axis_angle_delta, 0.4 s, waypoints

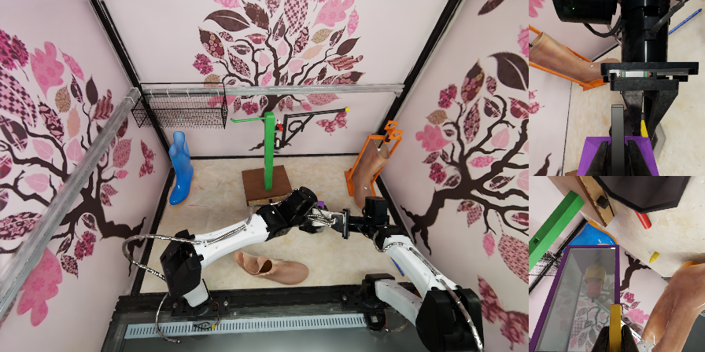R 234 -158 187, 35 86 -36, -78 6 -62, 8. L 221 -135 262, 35 -77 -53, -78 7 -62, 18. Camera -137 84 911, 64 -3 -77, -4 -100 0

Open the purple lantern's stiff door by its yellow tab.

right position: 0.1 -1.9 -1.1; rotation: -0.56 -0.54 0.63 22.9; gripper: 0.0
left position: 0.1 0.0 0.1; rotation: -0.17 -0.71 0.69 0.4; gripper: 0.0
